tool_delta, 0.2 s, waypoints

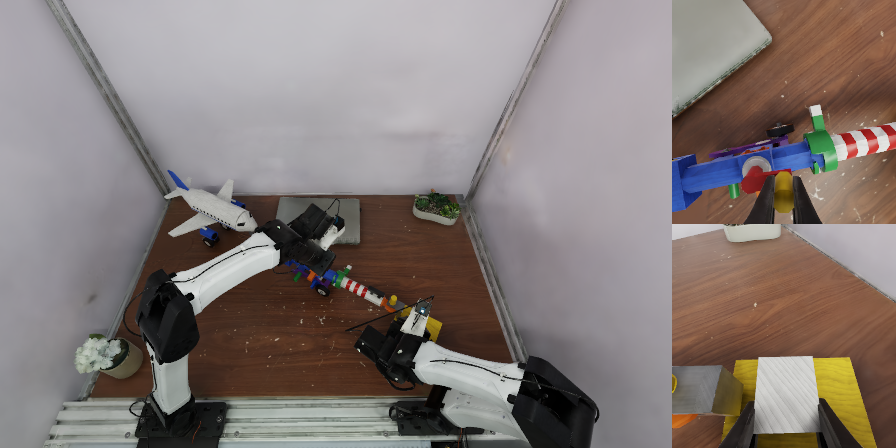R 210 813 324, 42 53 74, 87 0 -49, 40. L -26 735 471, 32 87 37, 76 0 -65, 14. Camera 896, 0 78 63, 100 -1 0

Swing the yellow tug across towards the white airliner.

R500500500501499500486 L493499493502501499499
